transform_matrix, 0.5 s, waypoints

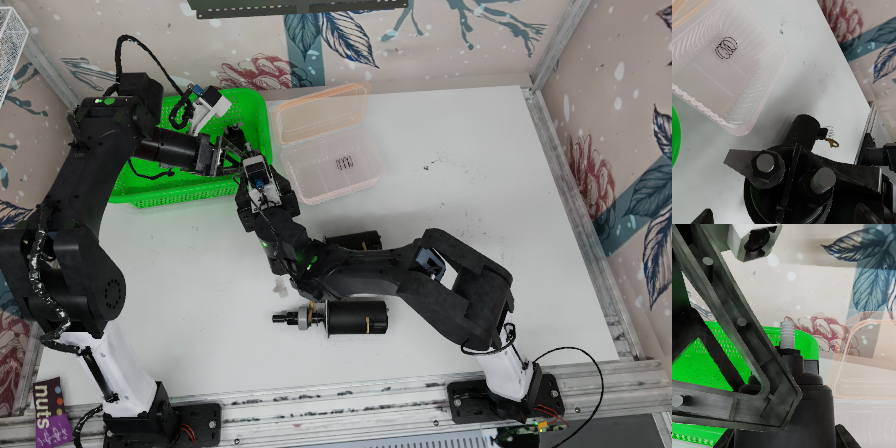R 399 110 188, 96 27 -6, 27 -96 2, 50. L 411 138 212, 4 -82 -58, -53 -51 68, 76. Camera -43 -7 847, 45 -3 -89, -8 -100 -1
right matrix: 0.054 0.273 0.961 0.399 0.035 -0.962 0.271 0.110 0.998 0.019 -0.061 0.188; gripper: 0.050
left matrix: 0.848 -0.528 0.044 0.411 -0.275 -0.509 -0.816 0.138 0.454 0.680 -0.576 0.212; gripper: 0.076

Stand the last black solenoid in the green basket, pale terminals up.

right matrix: 0.059 0.276 0.959 0.399 0.033 -0.961 0.274 0.110 0.998 0.015 -0.065 0.185; gripper: 0.007
left matrix: 0.833 -0.548 0.075 0.416 -0.267 -0.518 -0.813 0.123 0.485 0.657 -0.578 0.206
